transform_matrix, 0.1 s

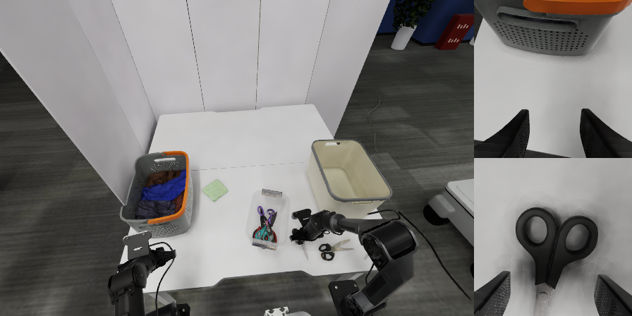R 261 -222 28, 11 5 -99, 20 -98 -2, 66. L 173 346 216, 56 11 -82, 18 -98 0, 41. Camera -94 70 936, 69 -3 -73, -7 -100 -3
right matrix: 0.974 0.197 0.113 0.261 0.192 -0.980 0.047 -0.222 0.120 -0.024 -0.993 0.028; gripper: 0.066
left matrix: 0.807 0.182 0.561 0.173 0.147 -0.983 0.107 0.346 0.572 -0.004 -0.821 0.216; gripper: 0.041

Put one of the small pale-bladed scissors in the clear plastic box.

right matrix: 0.974 0.193 0.117 0.262 0.189 -0.981 0.042 -0.223 0.123 -0.019 -0.992 0.021
left matrix: 0.807 0.182 0.562 0.172 0.147 -0.983 0.107 0.347 0.572 -0.004 -0.820 0.216
